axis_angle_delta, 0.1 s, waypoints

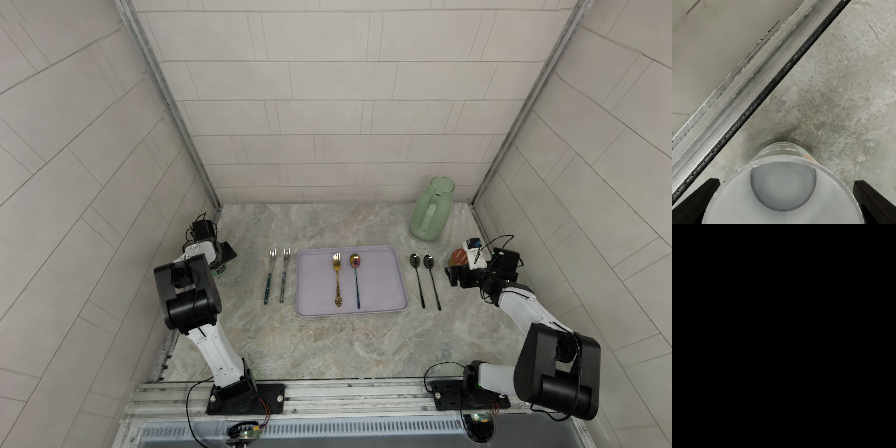R 343 -356 104, 72 12 -68, -14 99 2, 92. L 417 491 44, 38 30 -88, 64 -77 0, 92. Camera -124 73 891, 65 -2 -76, -2 -100 1

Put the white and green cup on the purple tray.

right position: -0.8 -8.0 -5.0; rotation: 0.04 -0.99 0.15 13.0; gripper: 9.2
left position: 0.1 0.1 -0.2; rotation: 0.10 -0.77 -0.62 0.1; gripper: 9.3
